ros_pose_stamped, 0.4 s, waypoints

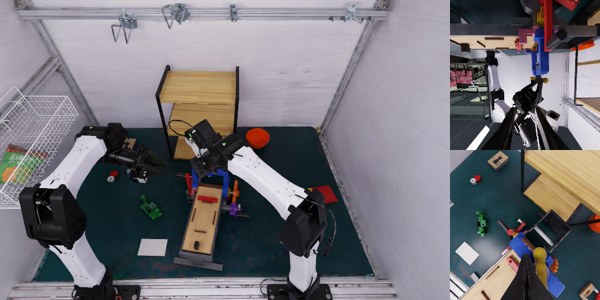R 353 9 231, 45 33 -83, 61 -79 2, 0. L 319 131 258, -6 -92 -39, 99 -9 5, 31. Camera -139 -67 873, 66 0 -75, -1 -100 0
right_pose: {position: {x: 0.3525, y: 0.0087, z: 0.2312}, orientation: {x: -0.906, y: -0.310, z: -0.277, w: 0.085}}
right_gripper: {position: 0.0000}
left_pose: {position: {x: 0.3185, y: 0.1307, z: 0.2579}, orientation: {x: 0.624, y: 0.552, z: -0.394, w: 0.389}}
left_gripper: {position: 0.0313}

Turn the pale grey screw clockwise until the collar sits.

right_pose: {position: {x: 0.3567, y: 0.0116, z: 0.2335}, orientation: {x: -0.900, y: -0.317, z: -0.283, w: 0.096}}
left_pose: {position: {x: 0.3184, y: 0.1307, z: 0.2579}, orientation: {x: 0.624, y: 0.552, z: -0.394, w: 0.389}}
left_gripper: {position: 0.0317}
